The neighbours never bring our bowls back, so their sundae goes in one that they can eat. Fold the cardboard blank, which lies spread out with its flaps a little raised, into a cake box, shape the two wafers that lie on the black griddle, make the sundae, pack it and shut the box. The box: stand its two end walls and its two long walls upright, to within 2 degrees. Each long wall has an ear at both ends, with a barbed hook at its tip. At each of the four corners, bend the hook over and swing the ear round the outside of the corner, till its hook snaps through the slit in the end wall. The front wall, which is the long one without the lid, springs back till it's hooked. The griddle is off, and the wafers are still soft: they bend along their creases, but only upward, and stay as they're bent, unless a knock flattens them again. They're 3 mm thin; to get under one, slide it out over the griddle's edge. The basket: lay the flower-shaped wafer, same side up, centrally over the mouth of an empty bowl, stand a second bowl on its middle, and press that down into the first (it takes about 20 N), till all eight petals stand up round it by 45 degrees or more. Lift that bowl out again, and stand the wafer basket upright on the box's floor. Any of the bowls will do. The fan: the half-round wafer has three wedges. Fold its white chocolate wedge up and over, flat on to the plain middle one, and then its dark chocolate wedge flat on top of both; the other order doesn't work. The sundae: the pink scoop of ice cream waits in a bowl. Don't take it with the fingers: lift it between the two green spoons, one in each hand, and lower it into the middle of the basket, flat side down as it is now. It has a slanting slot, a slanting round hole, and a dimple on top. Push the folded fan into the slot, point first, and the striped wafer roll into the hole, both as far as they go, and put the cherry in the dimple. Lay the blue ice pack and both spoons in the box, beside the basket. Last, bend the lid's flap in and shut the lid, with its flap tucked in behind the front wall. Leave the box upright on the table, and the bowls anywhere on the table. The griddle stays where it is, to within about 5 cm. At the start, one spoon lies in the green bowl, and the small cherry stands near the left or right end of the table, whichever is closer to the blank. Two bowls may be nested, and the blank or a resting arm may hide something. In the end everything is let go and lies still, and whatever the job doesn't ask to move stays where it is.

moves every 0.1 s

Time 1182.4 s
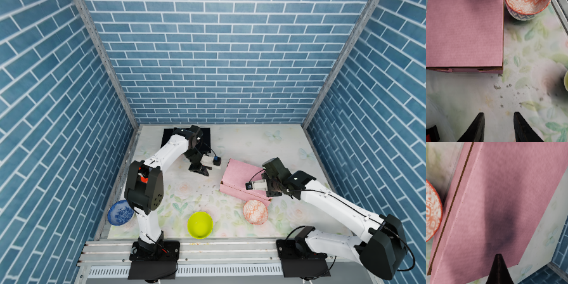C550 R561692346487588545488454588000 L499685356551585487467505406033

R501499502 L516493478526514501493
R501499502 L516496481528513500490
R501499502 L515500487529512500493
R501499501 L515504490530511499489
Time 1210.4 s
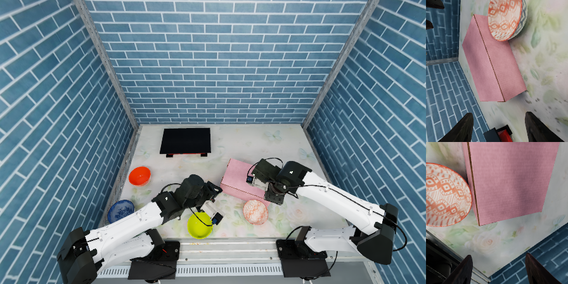C550 R565679331515594531532465588059 L507683330568561540452579462060

R498489502503500503500 L498499501
R497490502503499503500 L498499501
R497490502503499503500 L498499501
R497490502503499503500 L499499501
R497490502503500503500 L499499501
R497490502503500503500 L499499501
R497490502503499503500 L499499501
R497491502503499503500 L499499501
R497491502503499503500 L499499501
R497491502503500503500 L499499501
R497491502503500503500 L499499501
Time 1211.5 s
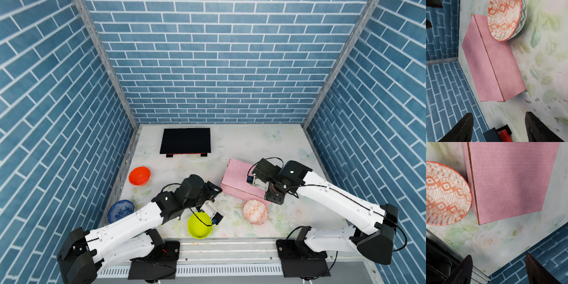C550 R565679331515594531532466588059 L507683330568561540452579462060

R497491502503499503500
R497491502503499503500
R497491502503499503500
R497491502503499503500
R497491502503500503500
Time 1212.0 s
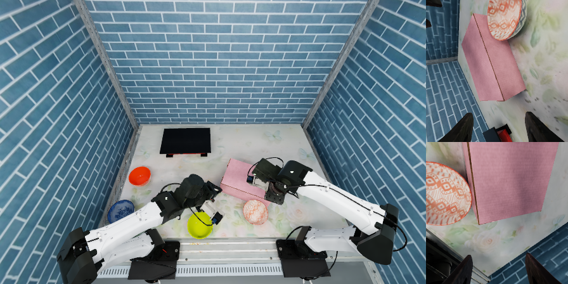C550 R565679331515594531532466588059 L507683330568562540451579462060

R497492502503500503500
R497493502503500503500
R497493502503499503500
R498493502503500503500
R497493502503500503500
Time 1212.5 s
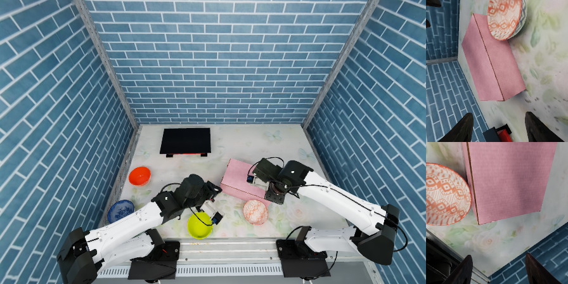C550 R565678331515594531532465588059 L507683330568562540451579462060

R497493502502500502500
R497494502502499502500
R497494502502499502500
R498494501502499502500
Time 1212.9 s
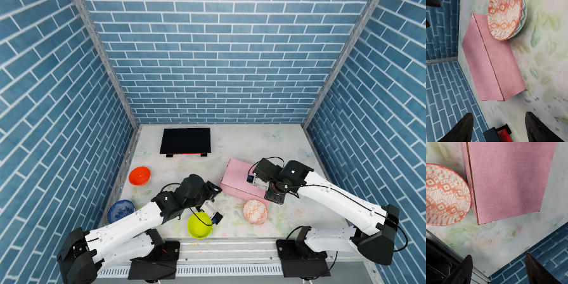C550 R565678331514594532532465588059 L507683330568562540452579462060

R498494501502500502500
R498495501502500502500
R498494501502500502500
R498494501502500502500
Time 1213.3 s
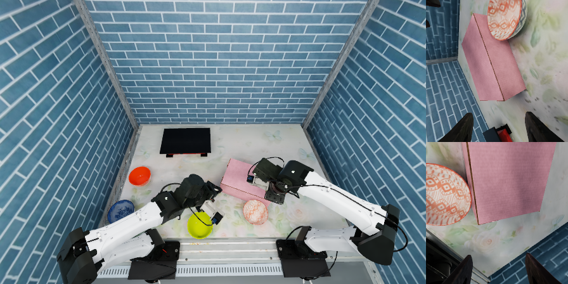C550 R565678331514594532532465588059 L507683330568561540452579462060

R498494501502500502500
R497494501502500502500
R497494502502500502500
R497494502502500502500
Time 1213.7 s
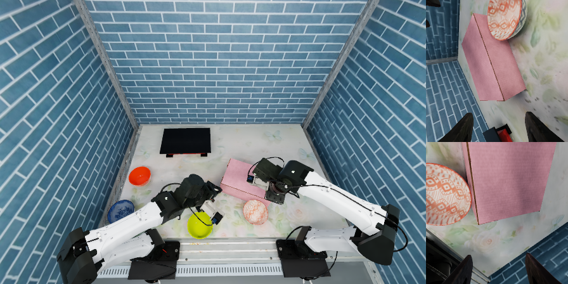C550 R565678331515594532532465588059 L507683330568561540452579462060

done
